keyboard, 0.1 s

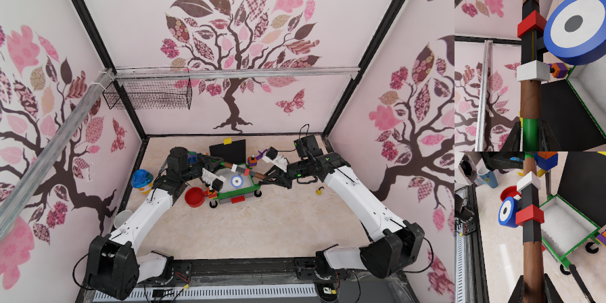R 146 627 393, -77 63 13, 32 19 93, 20. L -35 612 456, 80 27 53, -17 96 -22, 19. Camera 888, -1 77 64, 100 1 0

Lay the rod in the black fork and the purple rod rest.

R> x20 L> z22
